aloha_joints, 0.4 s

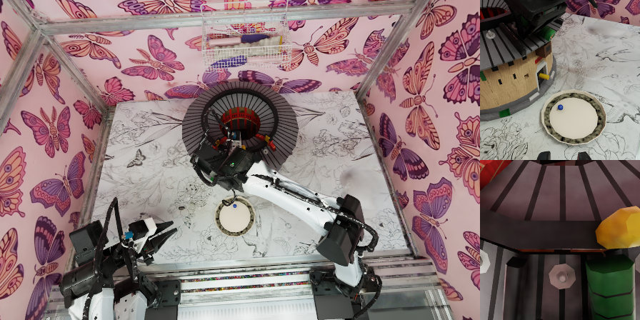R joints 54 117 112 -69 27 58, 330 12 186, 50 -8 -87, -14 -99 1, 22. L joints 22 35 31 -60 71 63, 157 192 214, 48 -83 -27, -87 -50 -1, 16. Camera 25 7 869, 44 -2 -90, -6 -100 -1
[0.380, 0.609, 0.538, -1.043, 1.241, 1.102, 0.18, 0.942, 2.042, 1.953, -1.204, 0.477, 1.005, 0.24]

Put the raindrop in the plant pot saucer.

[0.380, 0.609, 0.538, -1.043, 1.241, 1.102, 0.18, 0.988, 2.043, 2.104, -1.374, 0.482, 1.055, 0.24]
